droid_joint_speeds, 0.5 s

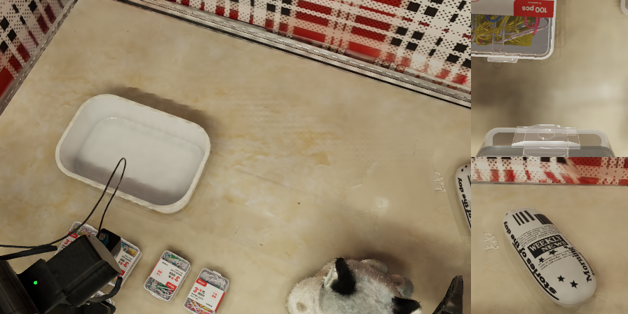R joints 3 90 15 63 4 -2, 378 -303 110, 98 -4 -22, -3 -100 5, 90. L joints -30 66 41 -59 -3 -23, 162 220 71, 10 -2 -99, -11 -99 1, 49. Camera 169 -13 787, 38 16 -91, 36 -93 -1

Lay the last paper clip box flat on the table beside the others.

[0.00, 0.00, 0.00, 0.00, 0.00, 0.00, 0.00, -0.02, 0.08, -0.28, 0.30, -0.01, -0.04, 0.70]
